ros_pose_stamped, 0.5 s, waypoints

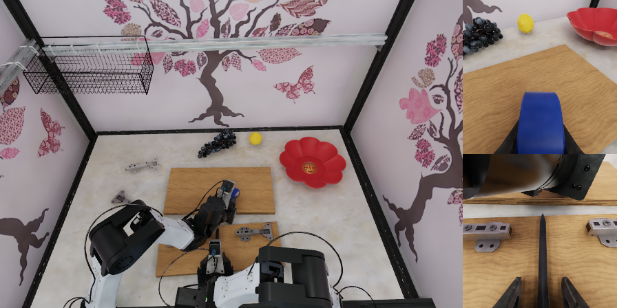R 175 3 32, 87 0 -49, 0 -100 0, 41. L 373 -48 56, 80 -44 -39, -49 -87 -3, 30. Camera -115 -47 891, 63 -1 -77, -2 -100 -1
right_pose: {position: {x: 0.1754, y: 0.0026, z: 0.0323}, orientation: {x: -0.864, y: 0.000, z: -0.504, w: 0.001}}
right_gripper: {position: 0.0409}
left_pose: {position: {x: 0.3734, y: -0.0478, z: 0.0555}, orientation: {x: 0.806, y: -0.220, z: 0.534, w: 0.130}}
left_gripper: {position: 0.0298}

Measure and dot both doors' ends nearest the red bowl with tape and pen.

right_pose: {position: {x: 0.1749, y: 0.0021, z: 0.0308}, orientation: {x: -0.865, y: 0.000, z: -0.502, w: 0.002}}
right_gripper: {position: 0.0000}
left_pose: {position: {x: 0.3721, y: -0.0469, z: 0.0835}, orientation: {x: 0.806, y: -0.221, z: 0.534, w: 0.131}}
left_gripper: {position: 0.0000}
